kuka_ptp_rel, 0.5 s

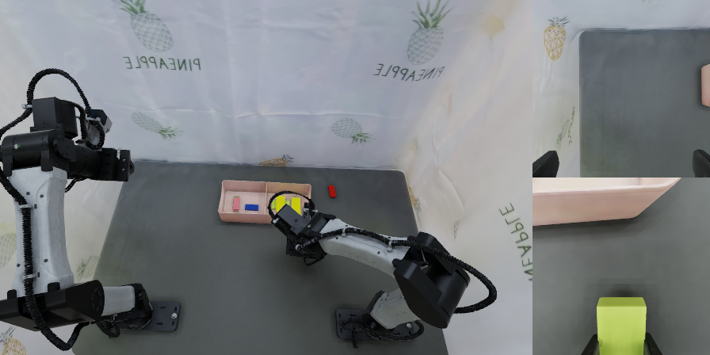R joints 51 87 49 -43 12 55, 196 -124 39, 25 -3 -97, -9 -100 1, 28. L joints 13 77 99 -85 7 12, 275 354 307, 46 -1 -89, -1 -100 1, 93. Camera -117 -14 926, 52 1 -85, 4 -100 2

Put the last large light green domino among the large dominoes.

R: PTP_REL {A1 -5.38, A2 4.64, A3 20.19, A4 -17.12, A5 0.02, A6 -7.84}
R: GRIP(0.0)
L: GRIP(94.0)
